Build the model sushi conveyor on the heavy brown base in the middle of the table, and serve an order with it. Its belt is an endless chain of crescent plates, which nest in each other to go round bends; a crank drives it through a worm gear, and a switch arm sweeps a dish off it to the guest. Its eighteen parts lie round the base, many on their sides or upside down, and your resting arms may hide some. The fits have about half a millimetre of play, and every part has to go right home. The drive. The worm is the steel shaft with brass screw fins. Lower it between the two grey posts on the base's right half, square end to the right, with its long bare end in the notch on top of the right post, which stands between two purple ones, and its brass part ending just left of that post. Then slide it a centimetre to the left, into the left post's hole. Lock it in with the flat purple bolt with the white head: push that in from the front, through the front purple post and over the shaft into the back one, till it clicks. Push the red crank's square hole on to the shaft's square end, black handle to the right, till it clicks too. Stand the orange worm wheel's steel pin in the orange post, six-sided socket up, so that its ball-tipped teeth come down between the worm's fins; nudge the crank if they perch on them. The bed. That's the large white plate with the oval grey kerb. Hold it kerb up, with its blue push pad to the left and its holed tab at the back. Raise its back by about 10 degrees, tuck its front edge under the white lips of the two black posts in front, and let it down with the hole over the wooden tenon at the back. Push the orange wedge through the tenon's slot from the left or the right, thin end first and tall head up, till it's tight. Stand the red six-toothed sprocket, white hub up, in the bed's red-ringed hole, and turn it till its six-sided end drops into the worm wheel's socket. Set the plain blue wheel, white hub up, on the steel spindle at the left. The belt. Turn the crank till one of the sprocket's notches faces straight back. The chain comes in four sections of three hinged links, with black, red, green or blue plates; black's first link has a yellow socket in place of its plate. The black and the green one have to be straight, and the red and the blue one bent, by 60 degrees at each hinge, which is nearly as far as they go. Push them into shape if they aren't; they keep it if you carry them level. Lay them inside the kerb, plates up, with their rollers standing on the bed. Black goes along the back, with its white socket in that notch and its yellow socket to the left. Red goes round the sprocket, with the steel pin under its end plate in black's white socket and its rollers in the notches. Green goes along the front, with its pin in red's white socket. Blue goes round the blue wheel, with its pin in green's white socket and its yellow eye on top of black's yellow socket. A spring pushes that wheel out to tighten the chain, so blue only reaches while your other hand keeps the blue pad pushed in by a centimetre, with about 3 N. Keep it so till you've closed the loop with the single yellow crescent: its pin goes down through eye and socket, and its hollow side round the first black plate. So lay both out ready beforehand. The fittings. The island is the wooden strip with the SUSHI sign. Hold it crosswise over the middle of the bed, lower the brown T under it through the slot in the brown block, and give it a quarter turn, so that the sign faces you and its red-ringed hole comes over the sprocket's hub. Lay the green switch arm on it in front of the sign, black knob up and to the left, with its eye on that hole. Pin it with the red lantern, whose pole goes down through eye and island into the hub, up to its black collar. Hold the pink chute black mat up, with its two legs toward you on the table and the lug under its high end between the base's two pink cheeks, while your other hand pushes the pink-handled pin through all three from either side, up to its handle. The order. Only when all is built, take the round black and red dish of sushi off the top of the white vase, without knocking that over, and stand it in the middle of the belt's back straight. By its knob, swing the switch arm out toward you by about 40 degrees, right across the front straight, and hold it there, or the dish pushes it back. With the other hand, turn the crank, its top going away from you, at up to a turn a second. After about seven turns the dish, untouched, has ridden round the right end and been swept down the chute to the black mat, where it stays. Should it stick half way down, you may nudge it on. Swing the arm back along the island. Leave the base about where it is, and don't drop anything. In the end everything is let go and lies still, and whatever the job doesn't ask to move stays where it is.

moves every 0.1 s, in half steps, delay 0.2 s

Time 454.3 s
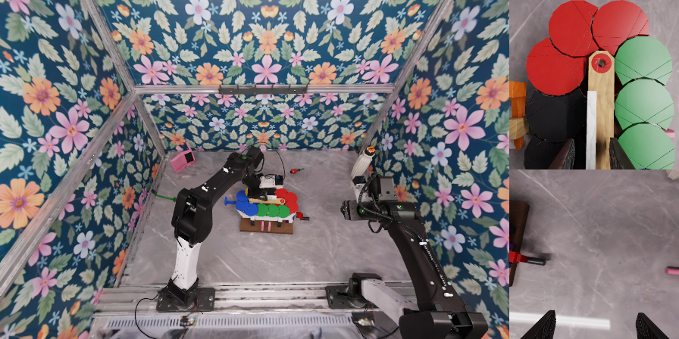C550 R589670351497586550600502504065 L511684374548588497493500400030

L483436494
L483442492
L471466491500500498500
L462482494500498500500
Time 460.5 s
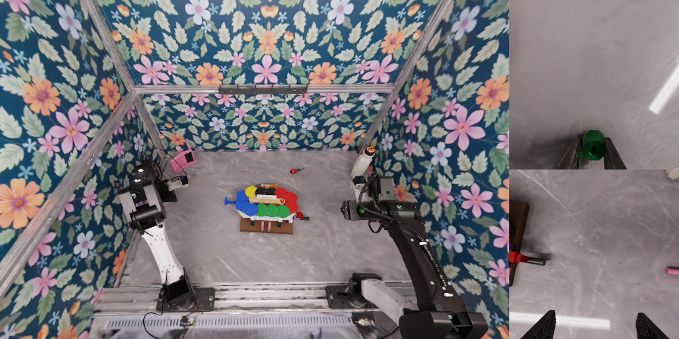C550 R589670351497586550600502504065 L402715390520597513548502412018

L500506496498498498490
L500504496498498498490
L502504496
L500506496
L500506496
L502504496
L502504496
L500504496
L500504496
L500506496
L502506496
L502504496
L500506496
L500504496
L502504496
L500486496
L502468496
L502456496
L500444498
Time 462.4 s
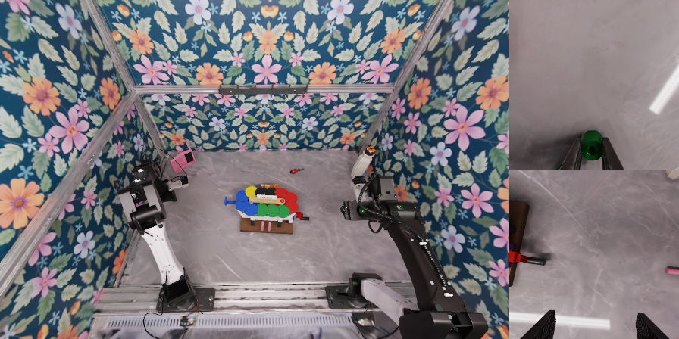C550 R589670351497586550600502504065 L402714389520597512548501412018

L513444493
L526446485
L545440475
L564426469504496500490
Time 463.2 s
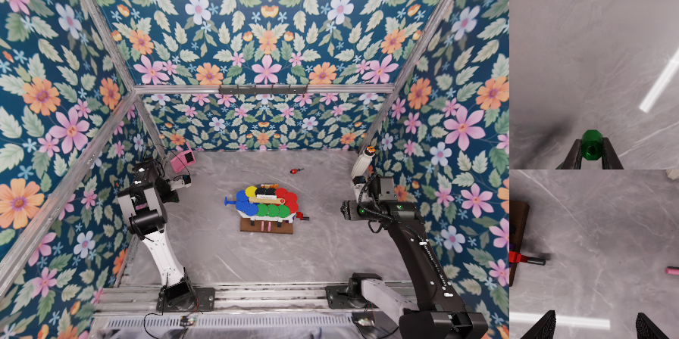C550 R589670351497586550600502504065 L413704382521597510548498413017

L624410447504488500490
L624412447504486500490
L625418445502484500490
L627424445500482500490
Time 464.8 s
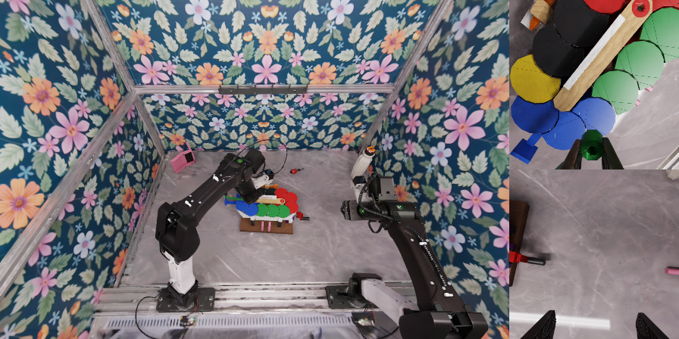C550 R589670351497586550600502504065 L503675364519597512557499418017

L602492507504482500490
L588494508504484502490
L562502507502486502490
L544508507502488502490
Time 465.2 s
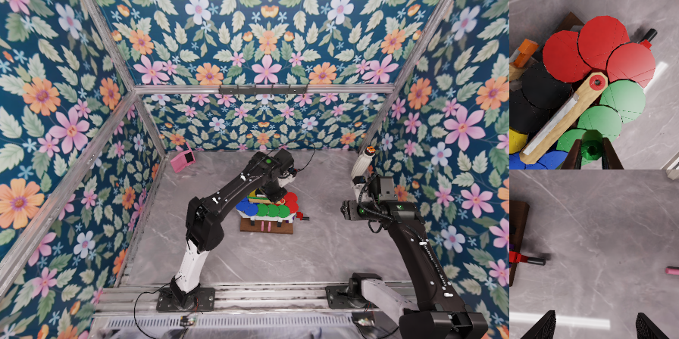C550 R589670351497586550600502504065 L524676366519597514561499421017

L520512504502490502490
L509512507504492502490
L507502507506494499490
L508498505506496499490
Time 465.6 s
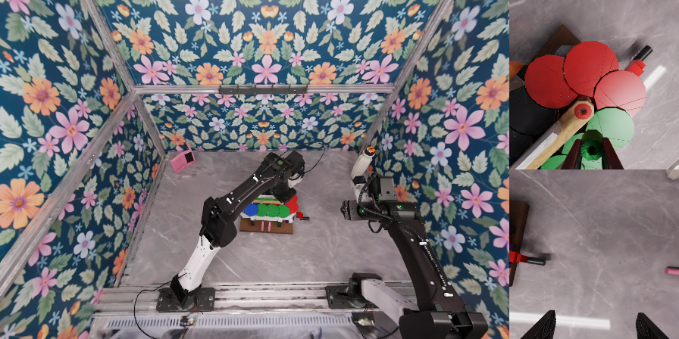C550 R589670351497586550600502504065 L528679367517598513564499423017

L508494505506498499490
L509486507508498497490
L509486507508498497490
L509486507508498497490
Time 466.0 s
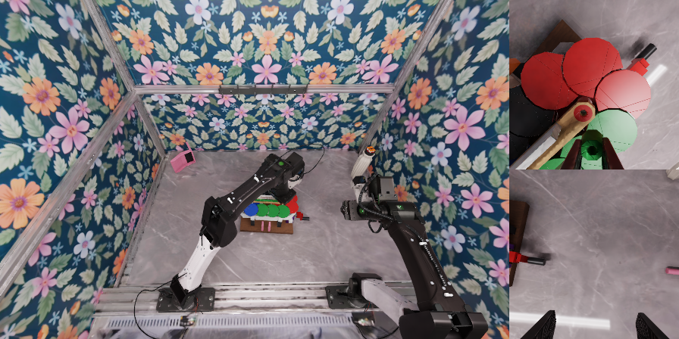C550 R589670351497586550600502504065 L528681367516598512564499423017

L510486505508498497490
L510486505508498497490
L508486505506498497490
L508486503506498497490
L508486501506498497490
L508486501506498497490
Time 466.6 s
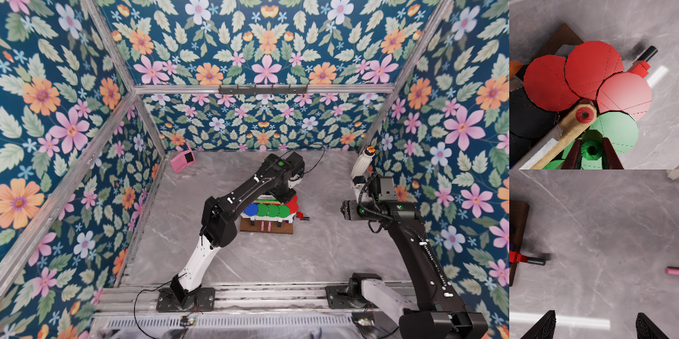C550 R589670351497586550600502504065 L528681368517598513564499423017

L506488501504498496490
L506486501
L506486499
L506486499
L506486499
L506486499
L506486499
L506486501
L506486499
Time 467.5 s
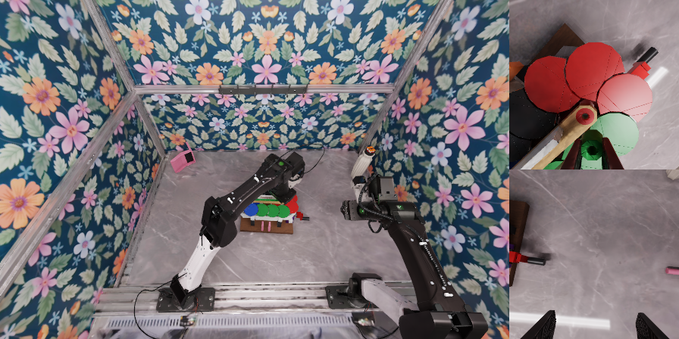C550 R589670351497586550600502504065 L528681368517598513565499424017

L506486499
L506486499
L506486499
L506486499
L506486499
L506488501
L504488502
L500488502
L500488502
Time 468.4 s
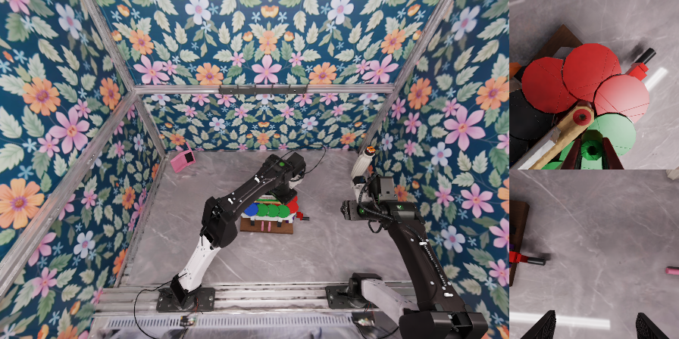C550 R589670351497586550600502504065 L529681367517598514565500424017

L500488502
L500488502
L500488502
L500488502
L500488502
L500488502
L500488502
L499498506
L501506510
L500514514
L498524516
L496528516
L496528514500500504490
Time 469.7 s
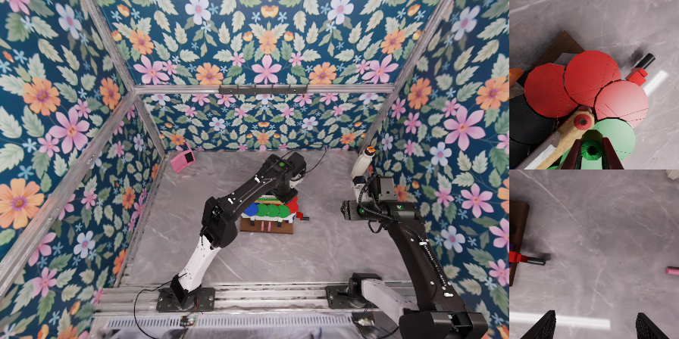C550 R589670351497586550600502504065 L530681368518597516565500424017

L497520512
L495520510
L495520508
L495520508
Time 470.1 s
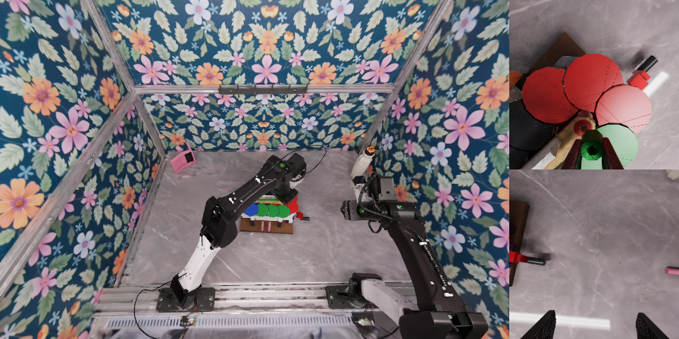C550 R589670351497586550600502504065 L530682369518597516565500424017

L495520508
L495520508
L495520508
L495520506
L495520506
L495520506
L495520506
L495520506
L495520506
L495520506
L495520506
L495520506
L496518504
L496512504
L498508502
L498508500
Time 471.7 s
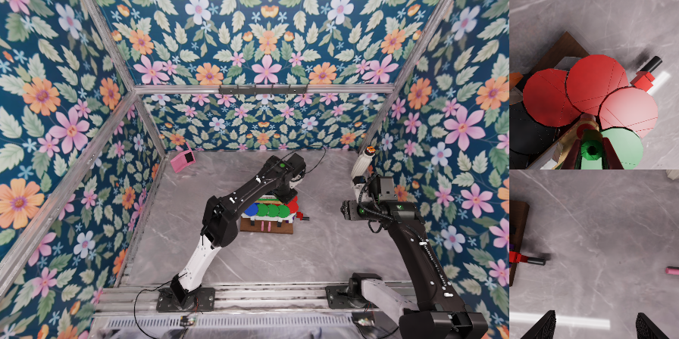C550 R589670351497586550600502504065 L530683370518597516565501424017

L498508500
L498508500
L498508500
L498508500
L498508500
L498508500
L498508500
L498508500
L498508500
L498508500
L496508502
L494506503
L496504504
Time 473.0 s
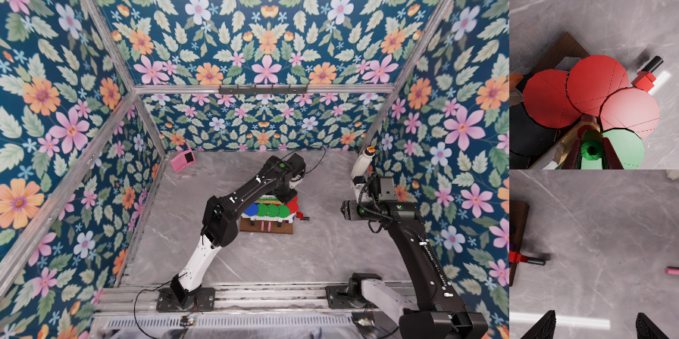C550 R589670351497586550600502504065 L530684370517597516565501424017

L498500504
hold
hold
hold
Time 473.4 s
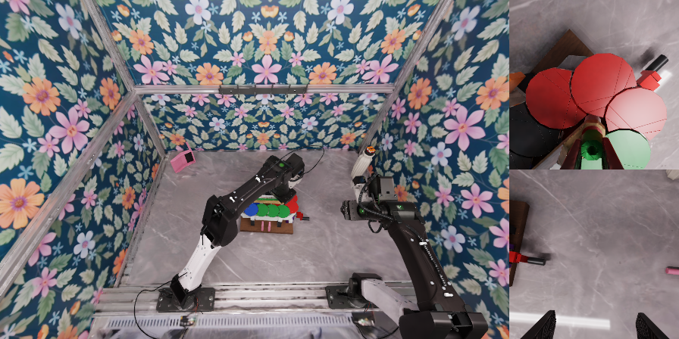C550 R589670351497586550600502504065 L529685371517597516565501424017

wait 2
L502500500
L502504500
L502508500
L502510500
L500508498
hold
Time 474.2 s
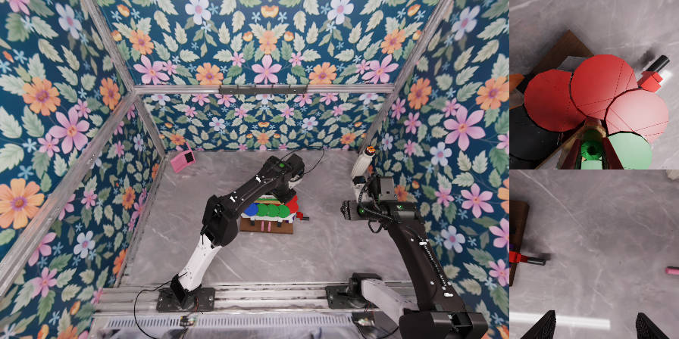C550 R589670351497586550600502504065 L529686371516597515565501424017

hold
hold
L500502500
hold
L500502500500500500514
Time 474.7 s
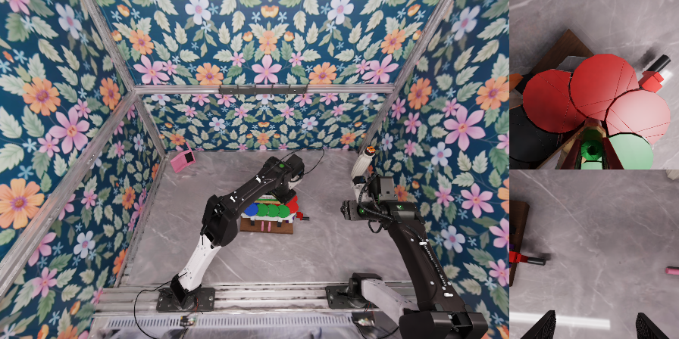C550 R589670351497586550600502504065 L529686371517597516565501424017

L500500500500500500511
L500500500500500500508
L500496498
L500496498
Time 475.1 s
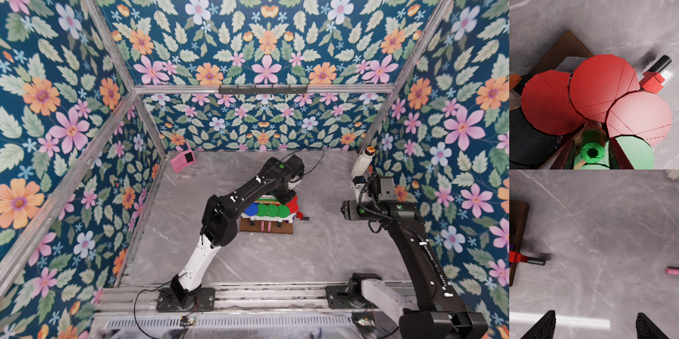C550 R589670351497586550600502504065 L529687371517597516565501424028

L498496498
L500496498
L500494498
L500492500
L500492500
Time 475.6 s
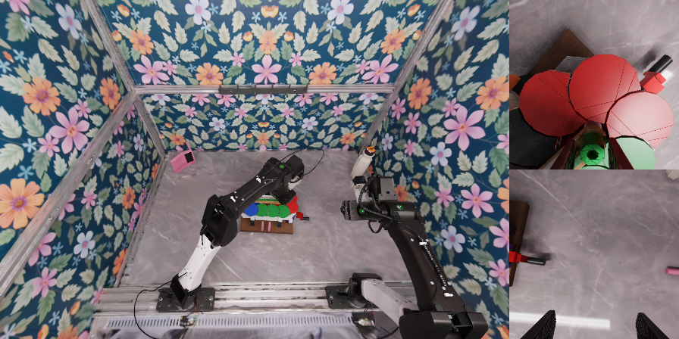C550 R589670351497586550600502504065 L529687371517597516565501424028

L500492498
L500492498
L500492500
L500492500
L500492500
L500492500
L500492500
L500492500
L500492500
L498480498
L494468495
L491456491
L487452487
R494500519500506502500 L486456484
R488500537502510504500 L486462484495500506500
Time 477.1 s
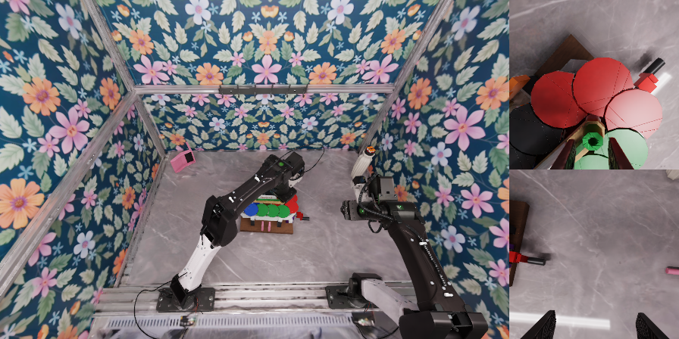C550 R589670351497586550600502504065 L529681371519597517565501424028

R479498568503520506500 L471478489495494506500
R474490594509526509500 L460488496497488506500
R463486621515538512500 L436486501500480504500
R457488636517548514500 L422458510508472497500
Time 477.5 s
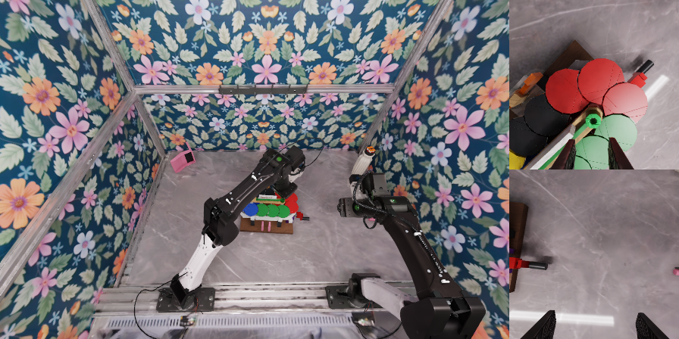C550 R586673358497588547600504499065 L528677370517597517565501424028

R450492645518554516494 L402426515521464488500
R450494649520560518494 L391412520530458483500
R448500647520566520488 L375420517532454481500
R446504645520568520488 L367432520532452481500
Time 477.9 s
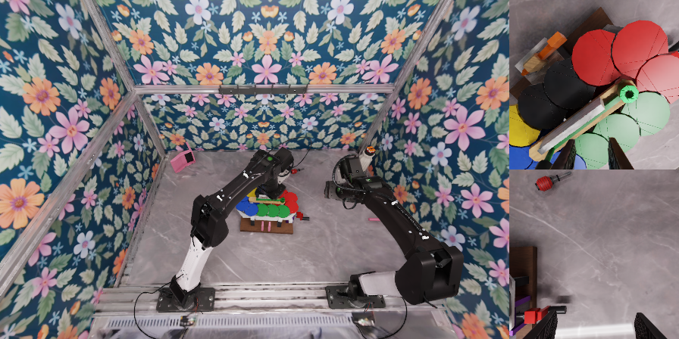C550 R577675378501587550597511480060 L512675370512597519575504435028

R442512641520570522493 L362448513530454483500
R443520635520572522500 L360456509528454485500
R442532624520576522500 L362464497528458485500
R443540617518578524500 L362468489528460485500
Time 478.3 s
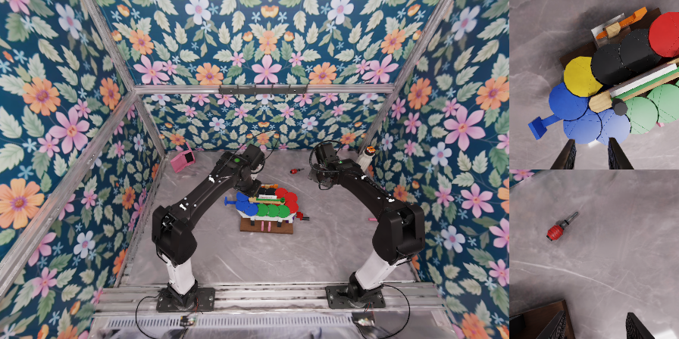C550 R566679400507584553586522453049 L488668371511594533589506455028

R447550603516578524500 L361472479528462487500
R454556588514578522500 L364474475528464487500
R465564565510574519500 L375480468525468489500
R473568545508568517500 L385486463523472490500
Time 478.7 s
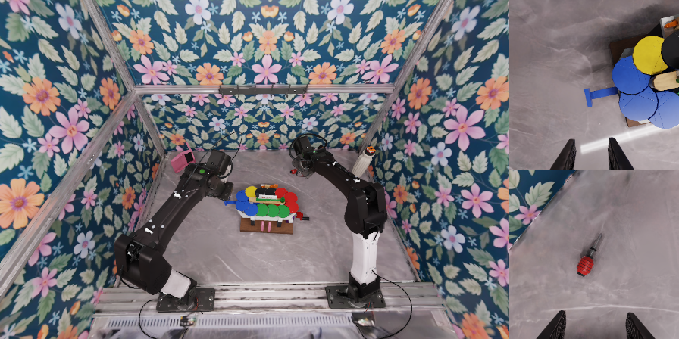C550 R554687419515582556561537430049 L462667367506590544597505477028

R491566527505554511500 L408492462521478492500
R504562519502540504500 L422494461521484492500
R513548511500526500500 L441496467519488494500
R515538512500516496500 L453496471517492494500
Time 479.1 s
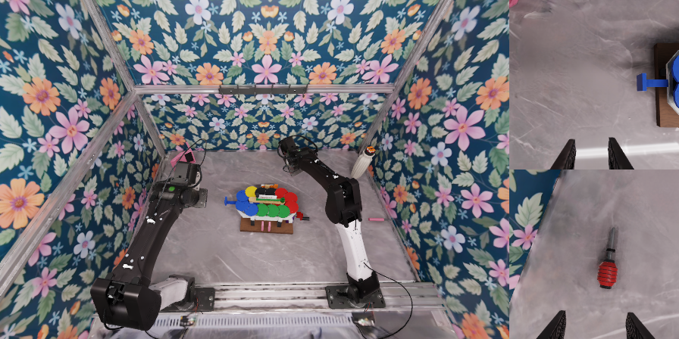C550 R550697427521582554537544418049 L443667359499586551600504496028

R515524506501510494500 L472494479515496496500
R515516506501508494500 L482494484513500495500
R513512505501506494500 L495492493510502497500
R513512505501506494500 L502492500508504497500
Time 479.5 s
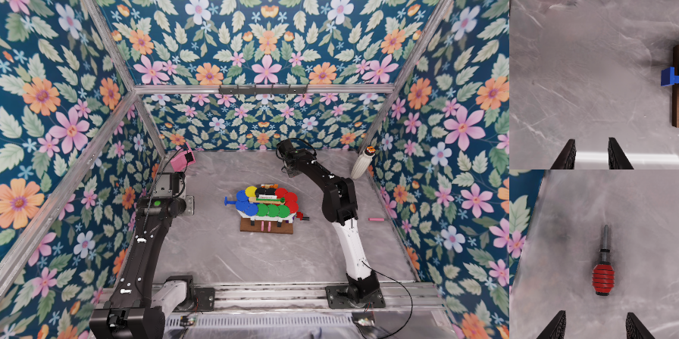C550 R550700428523582552533544417049 L435667354497584554600502503028

R511512505501506494500 L506492505508504497500
R511512505501506494500 L506492505508504497500
R511512505501506494500 L504492504508502499500
R512512503501504494500 L506492505508502499500
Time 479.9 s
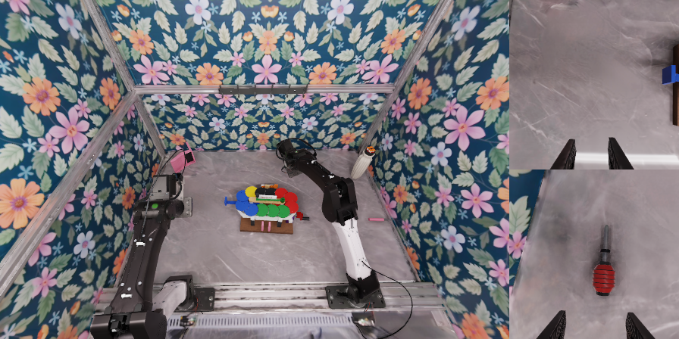C550 R550700428523582553532545417049 L434667354498584555600501502028

R512514503501504492500 L504494504508502499500
R512514503499504492500 L504494502508502499500
R514514502499504492500 L504492502508502499500
R514516502499504492500 L504492502508502499500
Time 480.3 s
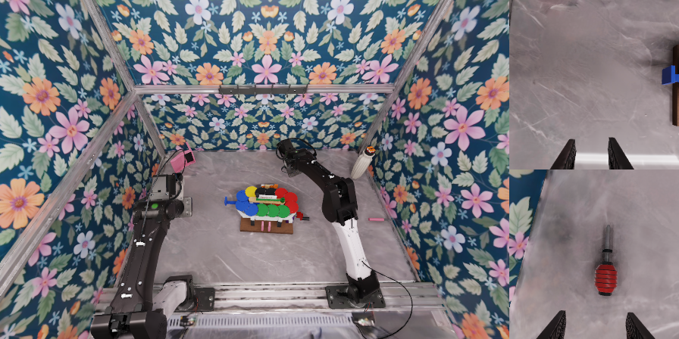C550 R549699428522582553532545417049 L434667354498584555600501502028

R514516502499504492500 L504490504508502499500
R514516502499504492500 L506490505508502499500
R514516500499504492500 L504490502508502499500
R515532506499506492500 L504490504508502499500
R515546510497504494500 L506490505508502499500
R517562514497504494494 L504490502508502499500
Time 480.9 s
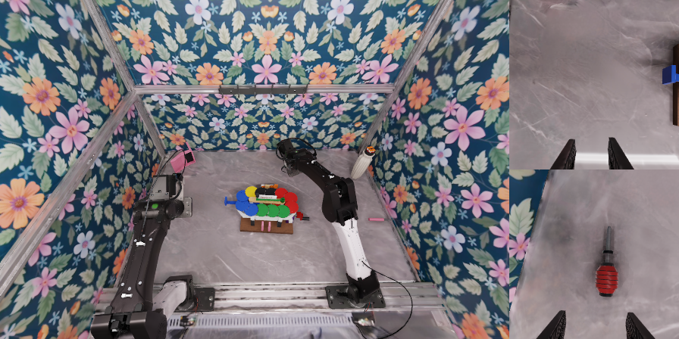C550 R550699428523581554532546417049 L434668354498584555600501502028

R516566516496504496494 L504490504508502499500
R516554518498502496492 L504490502508502499500
R512544517500502496495 L506490503508502499500
R510536515 L506490505508502499500
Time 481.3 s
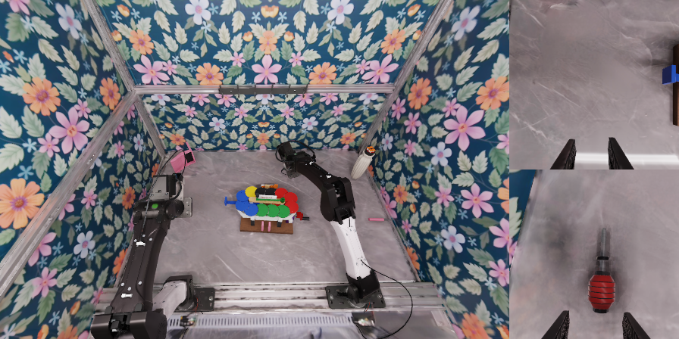C550 R552707430525582552531544416041 L434668354498584555600501502028

R509534513 L504490504508502499500
R507526509 L504490504508502499500
R505520507 L504490502508502499500
R506514503 L504490502508502499500
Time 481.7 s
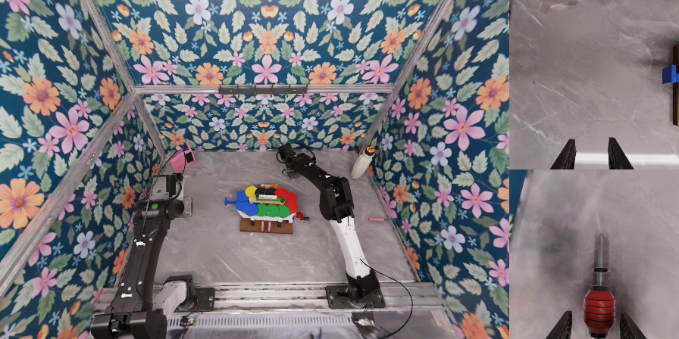C550 R553711433525581553530545416039 L434668354498584555600501502028

R504512502 L506490505508502499500
R504512502 L506490505508502499500
R504512500 L504490502508502499500
R504512500 L504490504508502499500
R504512500 L504490504508502499500
R504512500 L504490502508502499500
R504512500 L504490502508502499500
R504512500 L506490505508502499500
R504512500 L506490505508502499500
R504512500 L504490502508502499500
R504510500 L504490502508502499500
R504506500 L504490504508502499500
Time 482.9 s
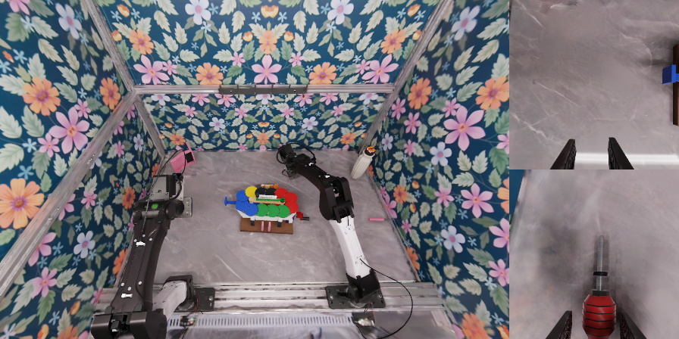C550 R553712433525581553530545416039 L434668354498584555600502502028

R504506502 L506490505508502499500
R504504500 L504490502508502499500
R504504500 L504490502508502499500
R504504500 L504490504508502499500
R504504500 L504490502508502499500
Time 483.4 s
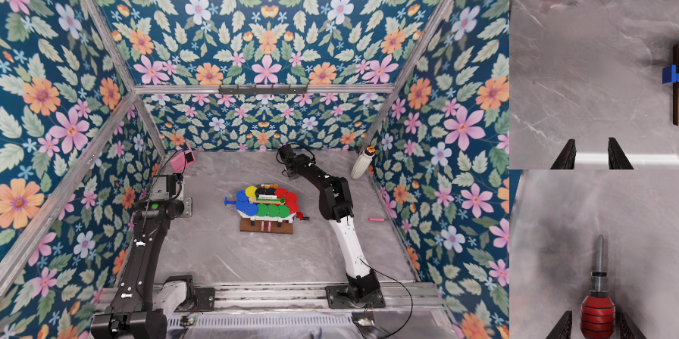C550 R553712433525581553531545416039 L434668354498584555600502502028

R504504500 L506490505508502499500
R504504500 L506490505508502499500
R504504500 L504490504508502497500
R506504501 L504490504508502497500
R504502500 L506490503508502499500
L506490503508502499500
L506490505508502499500
R504500498 L506490505508502499500
R504502496 L506490503508502499500
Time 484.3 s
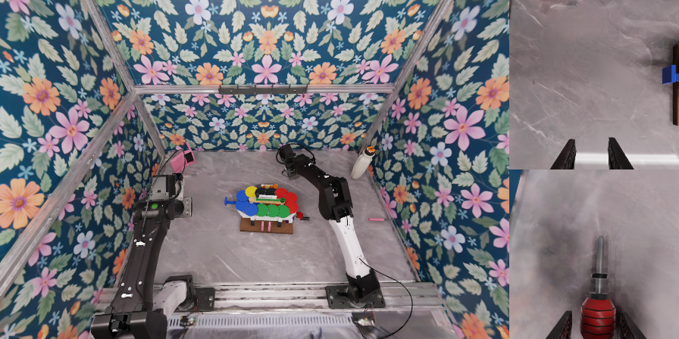C550 R553712433526581553531545416039 L434668354498584555600501502028

R502502496 L506490503508502499500
R502502496 L506490505508502499500
R502502496 L506490505508502499500
R502502496 L506490503508502499500
R502502496 L506490503508502499500
R502502496 L506490505508502499500
R502502496 L506490505508502499500
R502502496 L506490503508502499500
R502502496 L506490503508502499500
R502502498 L506490505508502499500
R502502496 L506490505508502499500
R502502496 L506490503508502499500
R502502496 L506490503508502499500
R502502498 L506490505508502499500
R502502496 L506490505508502499500
R502502496 L506490505508502499500
R502502498 L506490505508502499500
R500502498 L506490503508502499500
R500502498 L506492503506502499500
L504494500
L504498502
R502502498 L504498502
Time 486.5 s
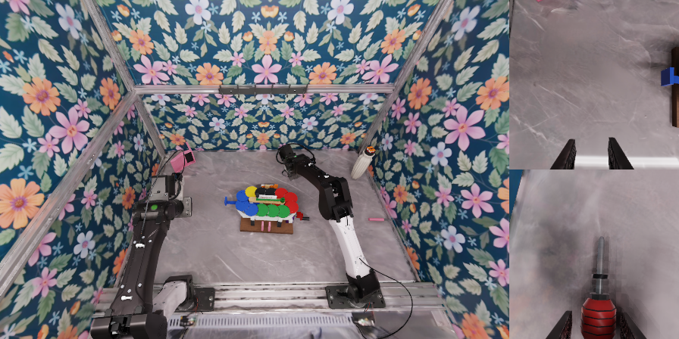C550 R553712433526581553531545416039 L434667354498583556600501502028

R502502496 L504498502
L504498502
L504498502
L504498502
L504498500
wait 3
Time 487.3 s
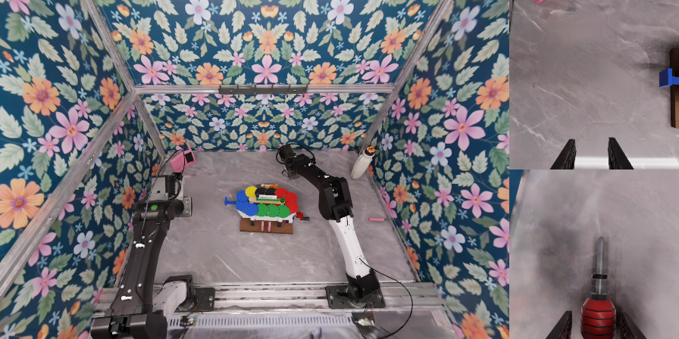C550 R553712433526581553531545416039 L434666354499582557600501501028

hold
R502502498498500500494
R500502500498500500494
R498502502500500500492
R496502502500500500495
R498500504500500500488
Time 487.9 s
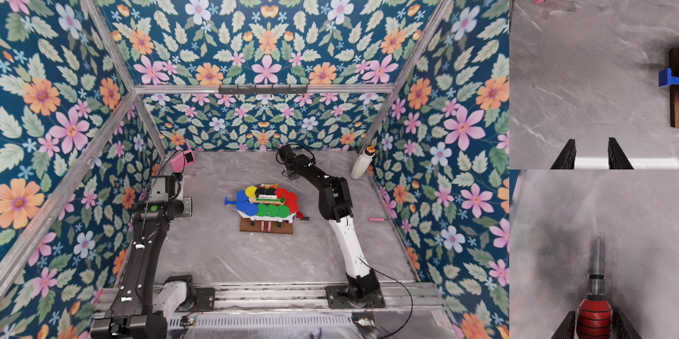C550 R554713433527581552531544416031 L434666354499582557600501501028

R498500504500500500488
R498500504500500500488
R498500504500500500494
R498500504500500500494
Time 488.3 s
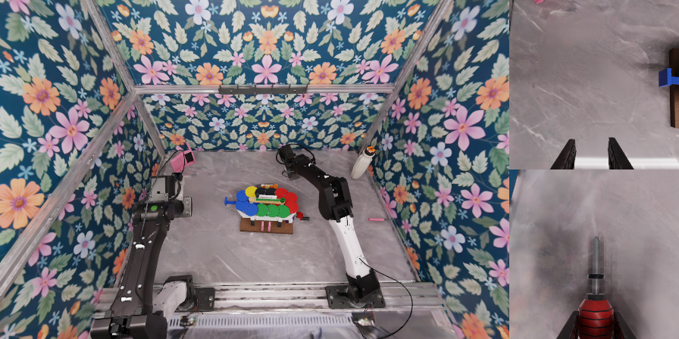C550 R554713433527581552531544416027 L434666354499582557600501501028

R498500504500500500494
R498500504502500502504
hold
hold
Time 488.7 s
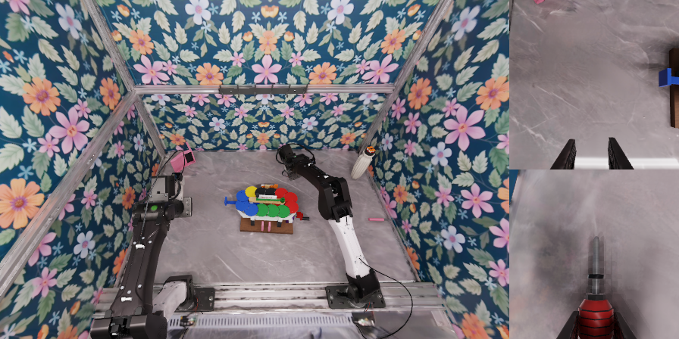C550 R554713433527581552531543415027 L434666354499582557600501501028

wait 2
R498484502
R498466500
R498452500
R498438500
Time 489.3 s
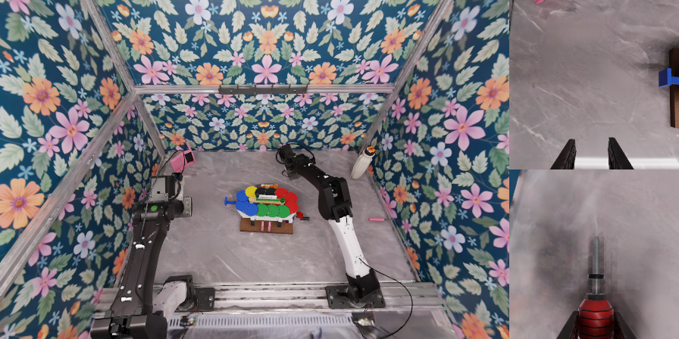C550 R554713433527581551531543415027 L434666354499582557600501501028

R495432493499500508500
R490436479495498511500
R484428460489498523500
R476410447486498533500
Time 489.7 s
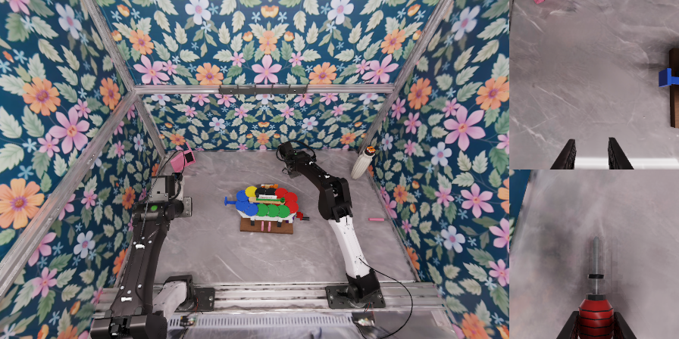C550 R554709432527582550531542415027 L434666354499582557600501501028

R467378430485500545500
R459358415482500552500
R453350396475500562500
R449356380468500569500
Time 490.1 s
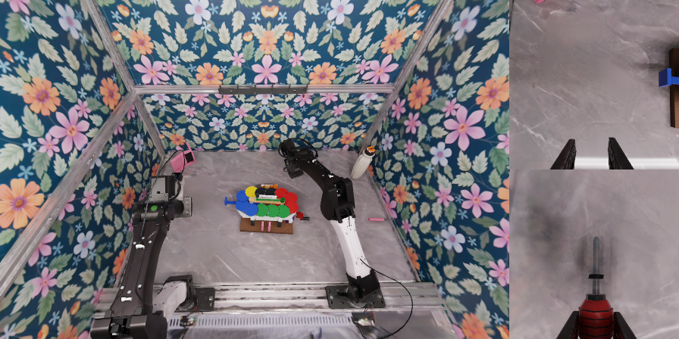C550 R550700424514590542527537411027 L434666354499582557600501501028

R444366367462500574500
R439368359459498578500
R434372350457498582500
R433378342453496583500
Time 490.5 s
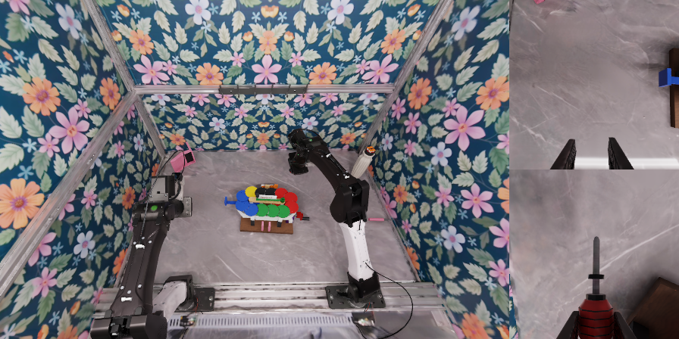C550 R544683409485595528516530406027 L434666354499582557600501501028

R433388344453496581500
R432394352455496582500
R436406364460496576500
R439410379462498572500
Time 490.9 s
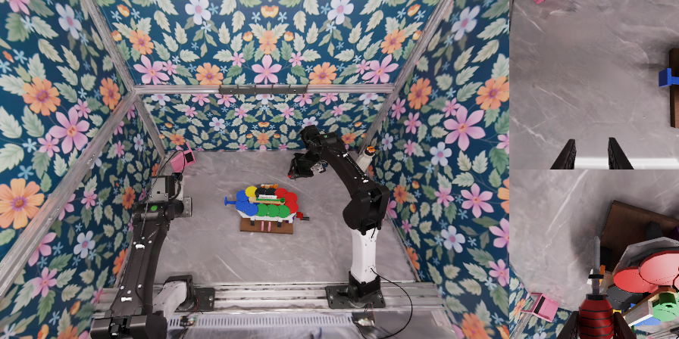C550 R537671389453588508509514401027 L434666354499582557600501501028

R448424406473498561500
R454438427480498554500
R467460452488498539500
R477472471495500530500
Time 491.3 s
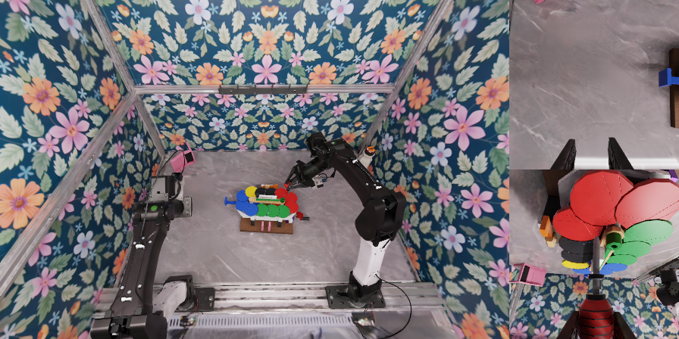C550 R531666374432573494507498400027 L434666354499582557600501501028

R484470484500500522500
R487464487502500516500
R490458485502500514500
R490460483500500514500
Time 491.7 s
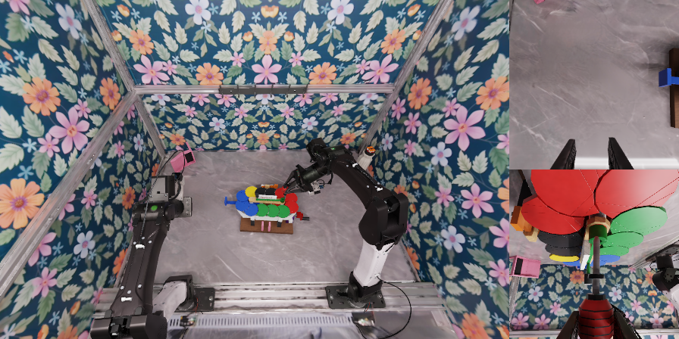C550 R530667373427568492507496400027 L434666354499582557600501501028

R492460481501500512500
R492460481501498512500
R494458479501498512500
R494458481501498512500
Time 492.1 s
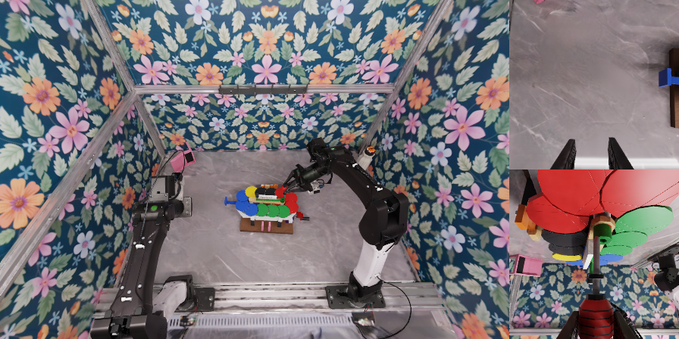C550 R529667373427568493507496400027 L434666354499582557600501501028

R494458479501498512500
R492458479501498512500
R492458479499498512500
R494458479499498512500
R494458481501498512500
R492458481501498512500
R500500500500500500500
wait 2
R496496496
R495494493
R497494494
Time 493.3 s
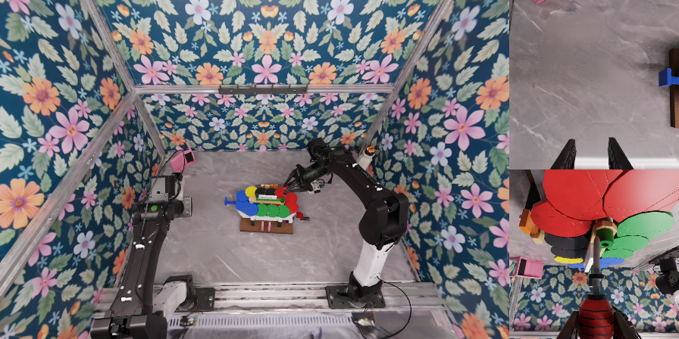C550 R530668374428569494506497400027 L434666354499582557600501501028

R495482489497498508500
R490464481498498514500
R487454474498496518500
R489454475498496516500
R490458477498498514500
R492460479501498512500
R494460481501498512500
